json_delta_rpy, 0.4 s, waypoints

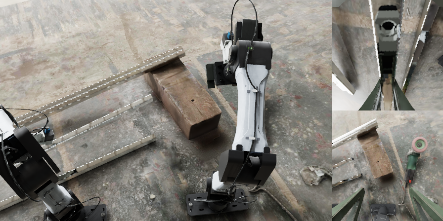R 272 -271 317, 49 1 -87, 0 -100 -1, 92. L 194 386 96, 1 3 -100, -92 -40 -3, 22. Camera -280 -25 963, 58 -7 -81, -12 -99 0

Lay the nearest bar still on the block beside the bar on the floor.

{"right": {"position": {"x": 0.0, "y": 0.1, "z": 0.1}}, "left": {"position": {"x": -36.2, "y": 24.5, "z": -40.0}, "rotation": {"roll": 1.4, "pitch": 2.9, "yaw": -2.1}, "grip": 0.00}}
